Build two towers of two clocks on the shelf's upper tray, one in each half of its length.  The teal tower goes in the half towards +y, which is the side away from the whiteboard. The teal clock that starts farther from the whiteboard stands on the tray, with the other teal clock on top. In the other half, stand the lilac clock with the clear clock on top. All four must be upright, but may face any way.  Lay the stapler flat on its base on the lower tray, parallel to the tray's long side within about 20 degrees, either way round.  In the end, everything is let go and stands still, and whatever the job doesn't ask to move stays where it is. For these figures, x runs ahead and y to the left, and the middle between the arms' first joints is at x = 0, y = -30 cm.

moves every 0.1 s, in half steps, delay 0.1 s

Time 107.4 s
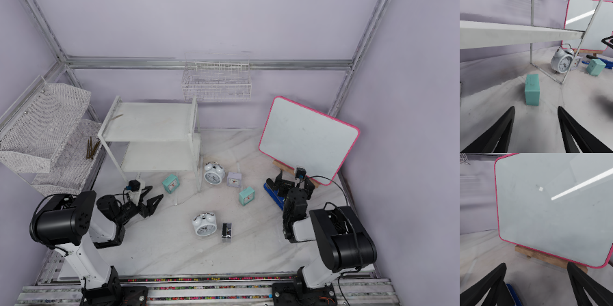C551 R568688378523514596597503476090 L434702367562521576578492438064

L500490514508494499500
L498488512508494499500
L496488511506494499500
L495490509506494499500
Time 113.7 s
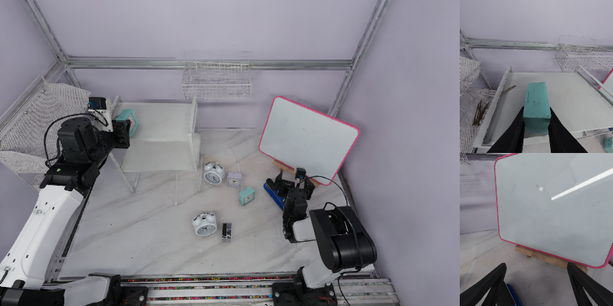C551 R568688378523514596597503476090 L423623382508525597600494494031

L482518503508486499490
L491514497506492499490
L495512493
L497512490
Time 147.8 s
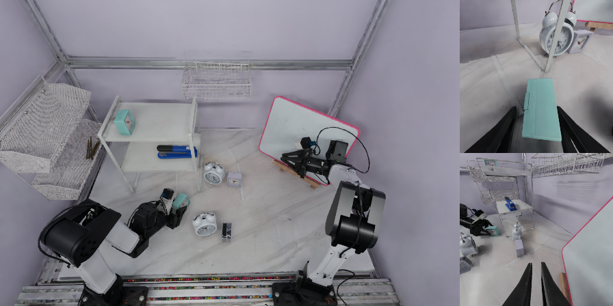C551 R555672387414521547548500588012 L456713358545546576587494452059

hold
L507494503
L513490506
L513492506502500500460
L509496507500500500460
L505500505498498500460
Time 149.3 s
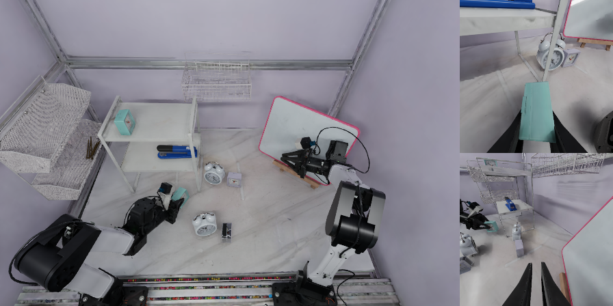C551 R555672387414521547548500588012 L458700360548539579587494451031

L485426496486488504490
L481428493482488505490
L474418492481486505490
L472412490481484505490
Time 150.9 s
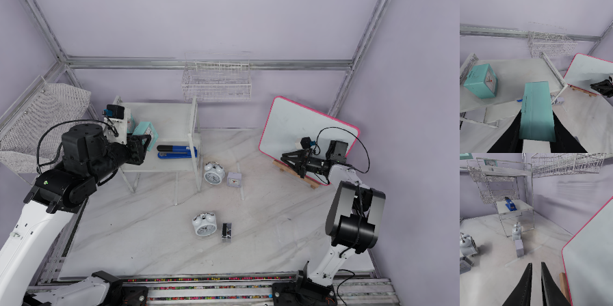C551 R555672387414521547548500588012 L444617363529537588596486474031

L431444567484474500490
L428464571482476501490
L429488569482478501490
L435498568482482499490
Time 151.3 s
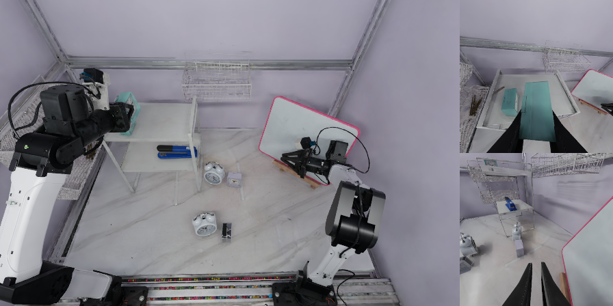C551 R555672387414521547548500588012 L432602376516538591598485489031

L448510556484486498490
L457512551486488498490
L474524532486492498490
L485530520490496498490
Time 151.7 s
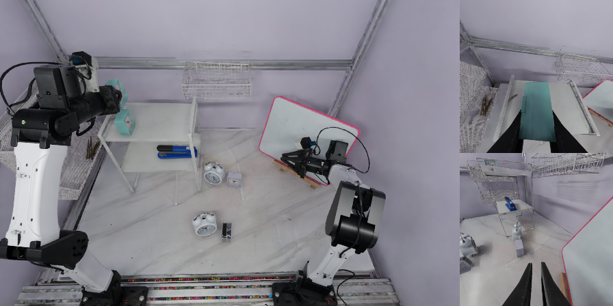C551 R555672387414521547548500588012 L422601386507541591599484499031

L495532509491498497490
L499524504494500499490
hold
L499484496
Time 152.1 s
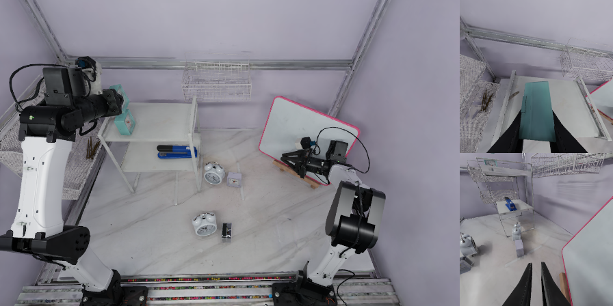C551 R555672387414521547548500588012 L421607388506548588599484502031

L499484496
L499484496
L499484496
L499484496
L499484496
L499486496
L500488498
L500494500
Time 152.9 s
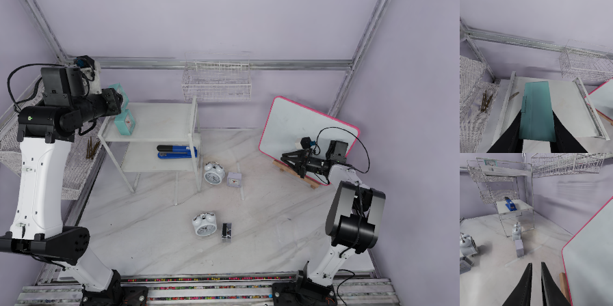C551 R555672387414521547548500588012 L421606388507546588599484501032

hold
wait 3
L499516496496500499490
L497534492494500499490
L497544492494500499490
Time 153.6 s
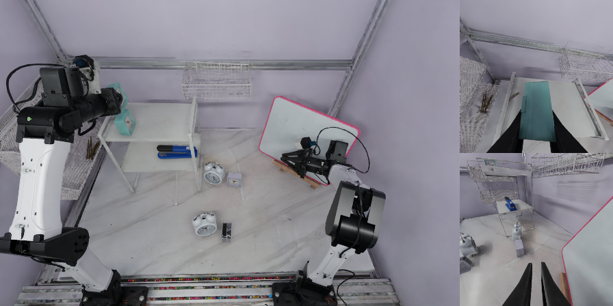C551 R555672387414521547548500588012 L421606387507546588599484501032

L497540494
L500528502
L501526504
L501524506
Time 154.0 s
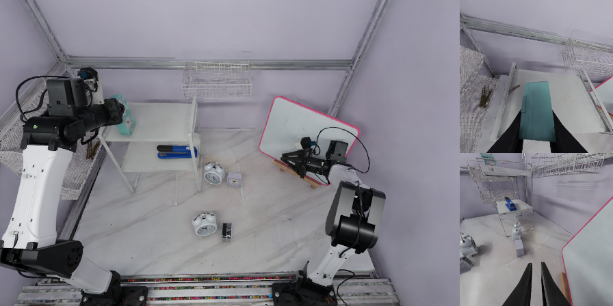C551 R555672387414521547548500588012 L420613386507549587599484502032

L501528506
L501528506
L501528508492500501490
L501530506490500500490
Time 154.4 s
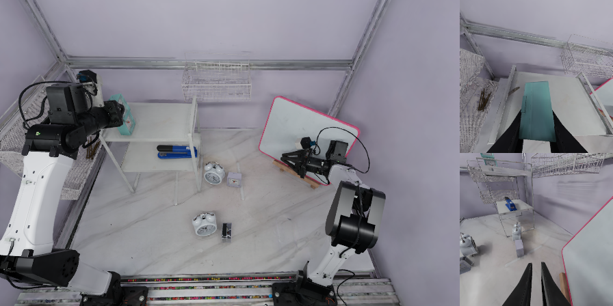C551 R555672387414521547548500588012 L420613385507544589599483501032

L501530506490500500490
L501528506490500500490
L501530506490500500490
L501530506490500500490
L501530506490500500490
L501530506490500501490
L501530506490500501490
L501528506490500501490
L501530506490500501490
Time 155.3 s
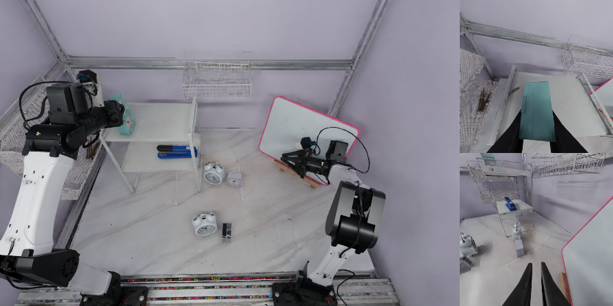C551 R555672387414521547548500588012 L420613386507544590599483501032

L501528504490500500490
L501528504490500500490
L501528504490500501490
L501528504490500501490
L501528504490500501490
L501528504490500501490
L501530504490500501490
L501528504490500501490
L501528504490500500490
L500528502490500500490
L500528502490500501490
L500528502490500501490
L500528502490500501490
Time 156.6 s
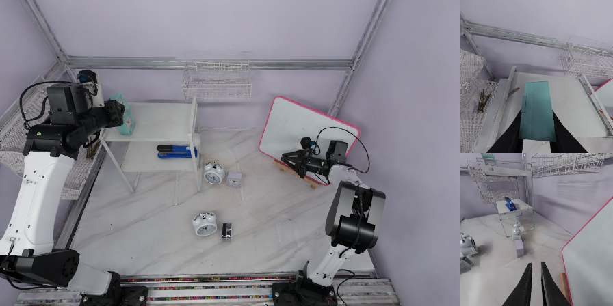C551 R555672387414521547548500588012 L420613386507544590599483501032

L500528502488500500540
L500528502488500500540
L500528502490500501538
L500518502492500501507
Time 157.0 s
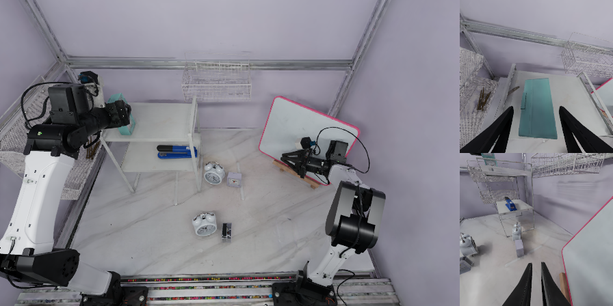C551 R555672387414521547548500588012 L420615386507546589599483501071

L500512502
L500506502
L500504502
L501504504
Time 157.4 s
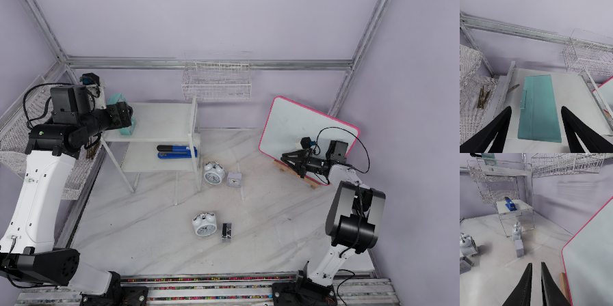C551 R555672387414521547548500588012 L421617386507547588599483501075

R484516500500496502540 L499492492
R467530499501490504540 L499480478
R439556499501482506540 L499466456
R415576499500474510527 L498458436
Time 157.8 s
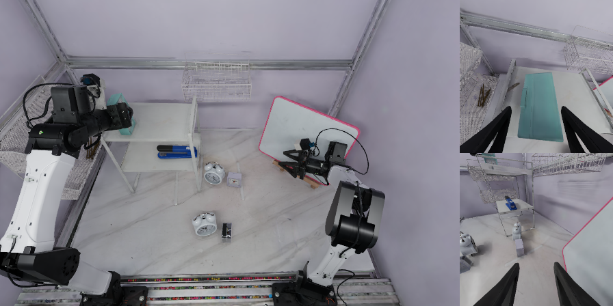C551 R554674386414521546547500588055 L420617385507549587599483502075

R397598499496468513517 L507480414503508504500
R393608498496466515500 L513500399505514507500
R405598500500468514500 L522542404503524510500
R415590501502468514500 L529568423504530514500
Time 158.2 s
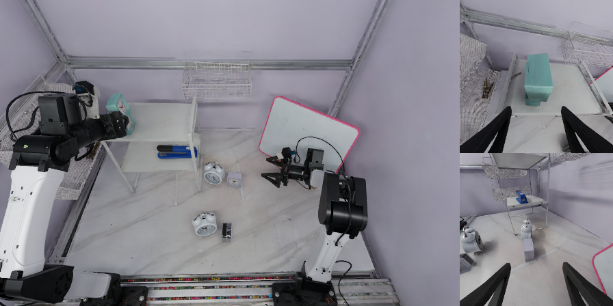C551 R538689385407518531532505595077 L421617373508550586599484499075

R434566504504476512500 L521588440506536515500
R446550506505480509500 L512596448511538517500
R463522510507488507500 L494586448517538518500
R473510510507492507500 L488570447523540517500
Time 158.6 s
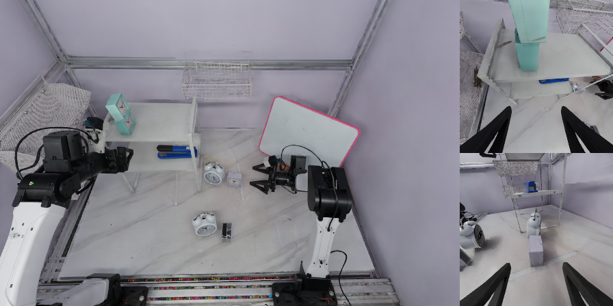C551 R528700385403514520521508597077 L422638360517556581598489486075

R483504509507494505500 L493548456526538514500
R489508506503496504500 L505540465524538513500
R490512501 L515524478522534511500
R490514500 L514512486520528509500
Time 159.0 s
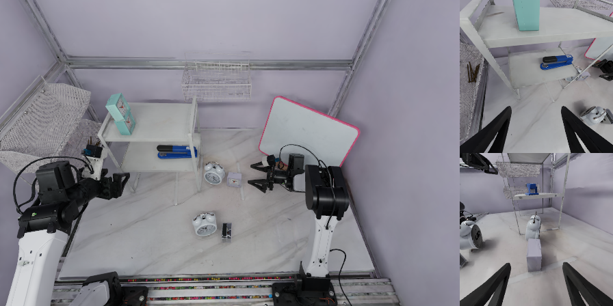C551 R526699386403512519520505598077 L418651352525552581596494474075

R490516498 L515496494515520508500
R490518498 L514486498513514506500
R490518498 L510484500511510504500
R490518498496496503500 L508486501509508503500
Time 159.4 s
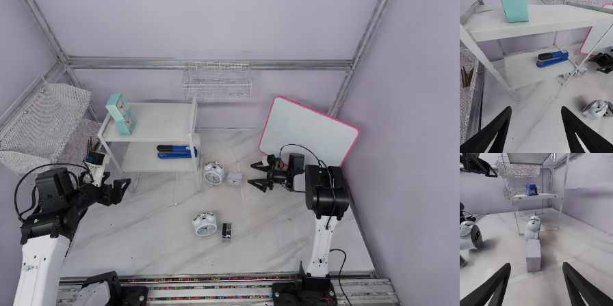C551 R526699386403511519520504598077 L419653350530550581594498467075

R490518498496496503500 L508488499509506503500
R489518496496496501500 L506488499507506503500
R489520496496494501500 L506490499507504503500
R489520496496496501500 L506490499506504501500
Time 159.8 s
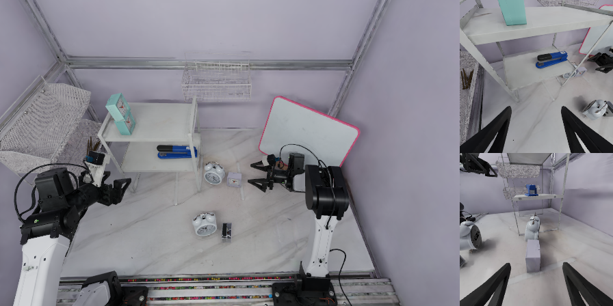C551 R526699386403511519520504598077 L419653350530549582594498466075

R489518496496496501500 L506490499506504501500
R490516498 L504490499506504501500
R490516498 L506490499506504501500
R490516498 L506492499506504501500
R490516498 L506492499506504501500
R490516498 L506492499504504501500
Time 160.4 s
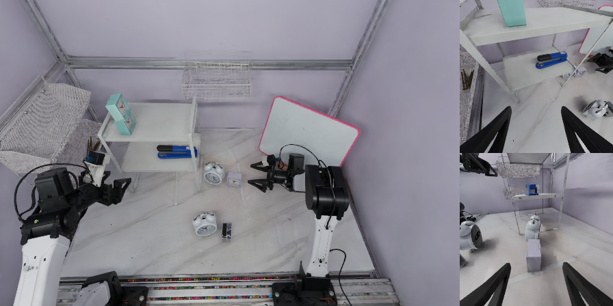C551 R526699386403511519520505598077 L419653350530549582594499466075

R490516498 L506490499504504501500
R492514499 L506490499504504501500
R494514499 L504490499504504501500
R494514499 L506490499504504501500
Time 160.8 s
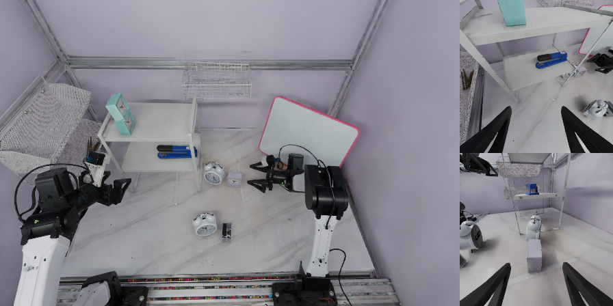C551 R526700386402511519519505598077 L419653350531549582594499466075

R496512501 L506490499504504501500
R496514499 L506490499504504501500
R494512499 L504490499504504501500
R494512501 L504490499504504501500
R496512501 L504490499504504501500
R496512501 L504490499504504501500
R494512501 L504492499504504501500
R484522498 L504490499
R471534496 L502492500
R451546497 L502492500
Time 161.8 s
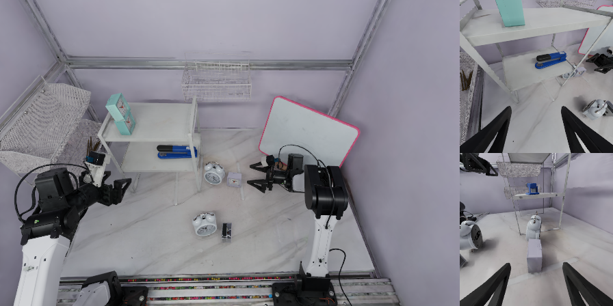C551 R525700386402511518519505598077 L419653350531549582594499465075

R439554499 L502492500
R440546507 L502492500
R447536514 L502492500
R464522517502506500500 L502492500
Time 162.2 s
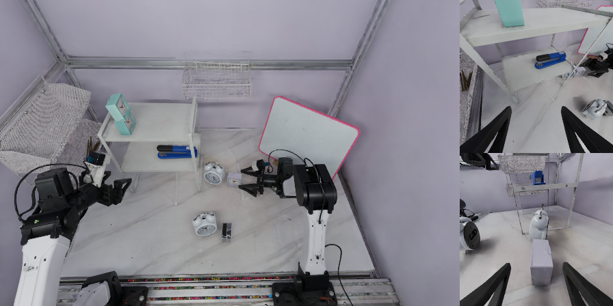C551 R516707384402511514515507599077 L420653350532548582593499465075

R474516518502508502500 L502492500
R486512516502506500460 L500492500
R494508515502506500460 L500492500
R496506513502506500460 L500492500
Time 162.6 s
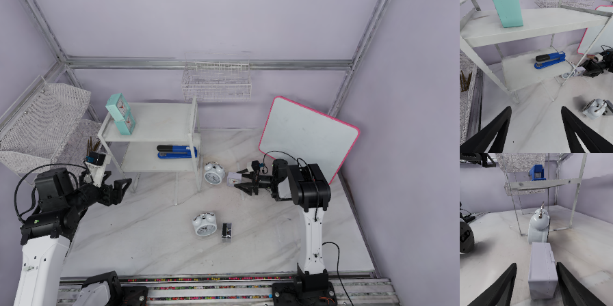C551 R512709385402511515516507599048 L420653350532548582593499464075

R498508512502504500462 L500492500
R498508510502504500468 L500492500
R497510509502504500468 L500494500
R497508509502504500468 L500494500
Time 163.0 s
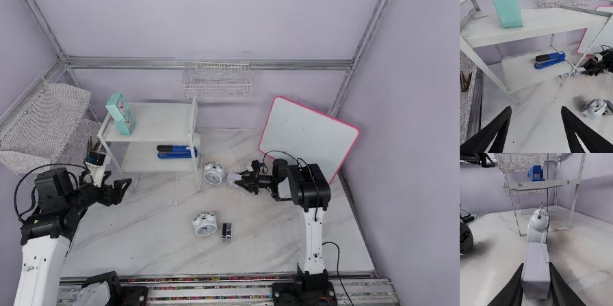C551 R512708385402510516516507598032 L420652350532548582593499464075

R497492509 L500494502
R497478509504504499490 L500496502
R511452504504506499490
R524424500504510499490
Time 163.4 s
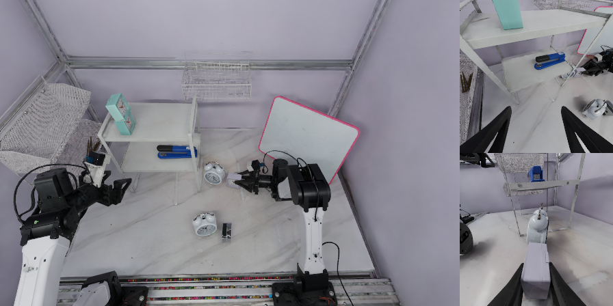C551 R512708385402510516516507598032 L420652350532548582593500464075

R552394494506518497490
R578382492506524497490
R592378490501532496490
R589380489497536496490
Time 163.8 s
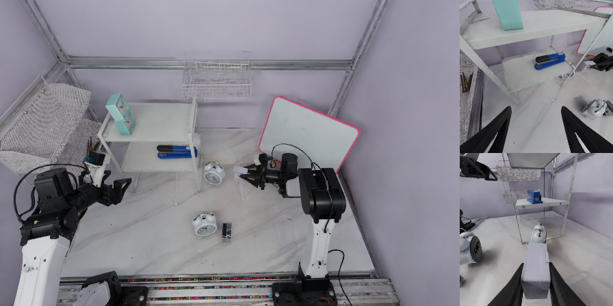C551 R520691384403510523523504597032 L420652350532547582593500464075

R551374490495538497490
R518368495493538497490
R473370508490536500490
R444376517488534502490
